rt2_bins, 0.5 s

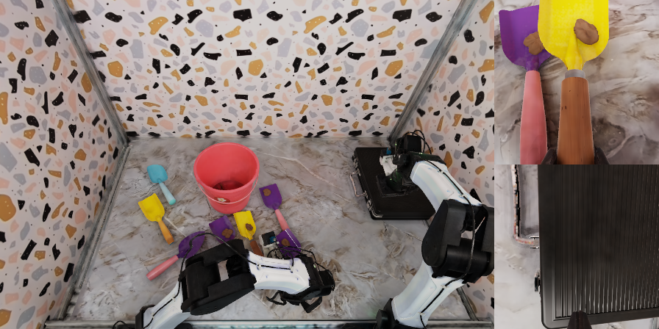R 399 -408 120, 31 -17 -94, 1 -98 18, 0. L 197 14 47, 67 40 -63, 40 -90 -16, 22. Camera -132 58 876, 65 0 -76, 0 -100 0

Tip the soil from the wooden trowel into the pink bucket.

0 128 128 128 128 128 128 255 128 128 128 129 128 129 255
